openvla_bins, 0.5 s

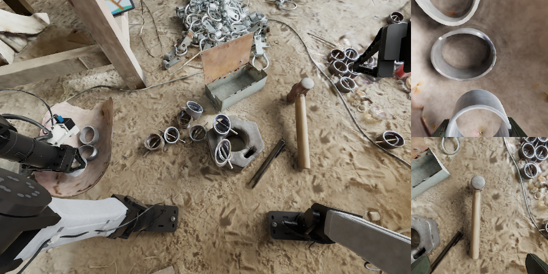R 319 -126 292, 5 -11 99, 100 0 -5, 92. L -393 83 497, 6 39 92, 100 2 -8, 53. Camera 542, -4 -38 -92

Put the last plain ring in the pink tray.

128 128 128 128 128 128 255 129 133 140 128 128 128 33
